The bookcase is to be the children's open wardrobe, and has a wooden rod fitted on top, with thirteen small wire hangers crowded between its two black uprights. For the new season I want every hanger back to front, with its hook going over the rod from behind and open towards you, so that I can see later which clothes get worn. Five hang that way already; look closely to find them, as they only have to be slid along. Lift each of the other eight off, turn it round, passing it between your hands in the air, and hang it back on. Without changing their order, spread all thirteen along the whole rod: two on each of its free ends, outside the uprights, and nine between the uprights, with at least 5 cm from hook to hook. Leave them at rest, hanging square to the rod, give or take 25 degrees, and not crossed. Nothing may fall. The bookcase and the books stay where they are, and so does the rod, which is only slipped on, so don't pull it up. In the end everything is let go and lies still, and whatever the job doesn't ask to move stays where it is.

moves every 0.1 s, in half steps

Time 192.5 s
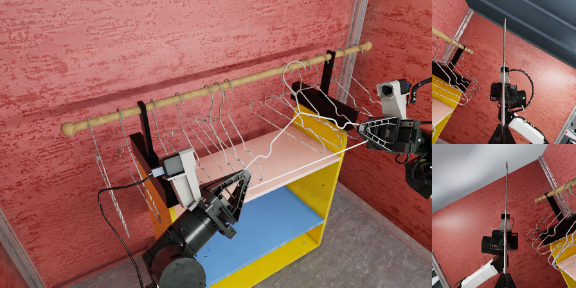C535 R565582385410462477460545580002 L508582355571463561539449423009

L500502500499500498540
L500500500499500498528
hold
L501496497
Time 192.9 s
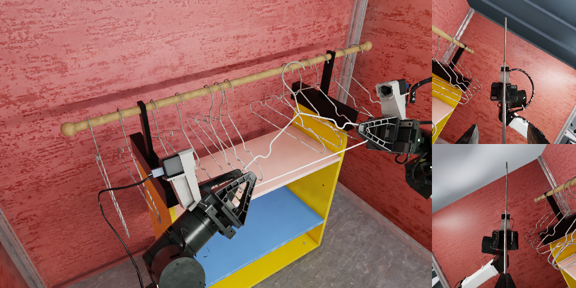C535 R565582386410463477461546580002 L508582355570464561539448424044

L501496497
R503498498 L501496497
R503498498 L501496497
R502498496 L488508470504502502526
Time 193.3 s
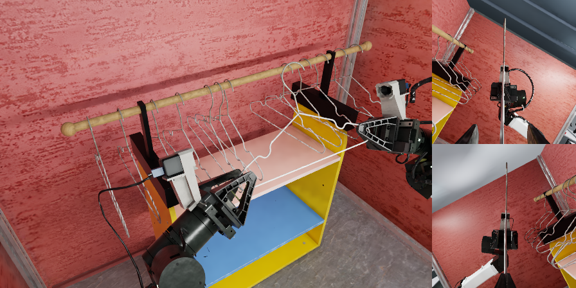C535 R565582386410463477461546580002 L508582355570463561538448424050

R501498497 L475518442505502504526
R511500491512528507499 L464522440504490502514
R519502485523558514499 L470514443502482503500
R534510476537592517499 L487516451499464503500
